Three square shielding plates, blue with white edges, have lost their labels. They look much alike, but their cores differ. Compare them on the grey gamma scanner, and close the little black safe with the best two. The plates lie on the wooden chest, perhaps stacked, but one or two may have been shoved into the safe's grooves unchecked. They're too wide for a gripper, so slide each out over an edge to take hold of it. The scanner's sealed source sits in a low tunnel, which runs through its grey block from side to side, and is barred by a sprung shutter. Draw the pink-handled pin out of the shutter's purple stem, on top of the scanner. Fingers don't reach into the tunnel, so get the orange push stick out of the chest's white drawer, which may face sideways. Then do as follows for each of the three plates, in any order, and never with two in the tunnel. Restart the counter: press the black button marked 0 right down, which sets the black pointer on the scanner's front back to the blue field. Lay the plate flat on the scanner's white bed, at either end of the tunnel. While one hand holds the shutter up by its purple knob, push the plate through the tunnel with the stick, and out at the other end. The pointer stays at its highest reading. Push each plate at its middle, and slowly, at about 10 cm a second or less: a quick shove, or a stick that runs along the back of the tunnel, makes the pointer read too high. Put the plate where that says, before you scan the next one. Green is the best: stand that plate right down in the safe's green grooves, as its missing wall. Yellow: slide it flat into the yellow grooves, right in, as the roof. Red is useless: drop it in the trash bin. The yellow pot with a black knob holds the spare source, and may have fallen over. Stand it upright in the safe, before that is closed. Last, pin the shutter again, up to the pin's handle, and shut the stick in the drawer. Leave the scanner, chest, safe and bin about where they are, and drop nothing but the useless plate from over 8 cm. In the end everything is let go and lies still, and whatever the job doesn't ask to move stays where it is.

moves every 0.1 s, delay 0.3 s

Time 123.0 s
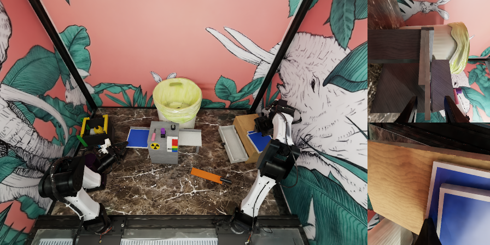C550 R608688394489593536527538411000 L434689371566500575501400499036

R499500497
R499499497
R499499498
R499499498
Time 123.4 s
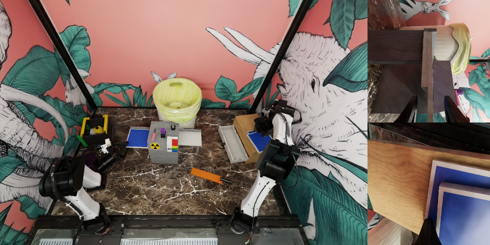C550 R608688394489593536527538411000 L434689371566501575501400500036

hold
hold
hold
hold
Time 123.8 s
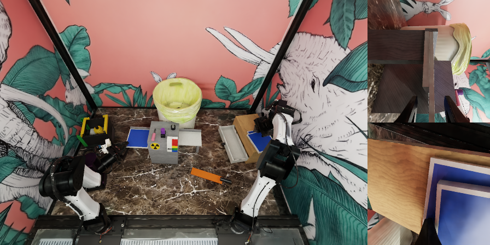C550 R608688393489593535526537411000 L434690371566501575500400501036

hold
R502501500 L500499500500500500464
R502502499501499499500 L500499500500500500464
R503503495 L501500500500500500486
R504505491499499499500 L501502499
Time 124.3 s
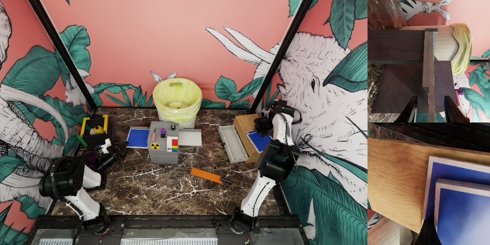C550 R608688393489593535526537411000 L434690371566501575500400501014

R506505487 L501503497497501500500
R507505486 L500505495496501499500
R508504484498499500500 L497500491495501499496
R510503483 L493496488495501499496
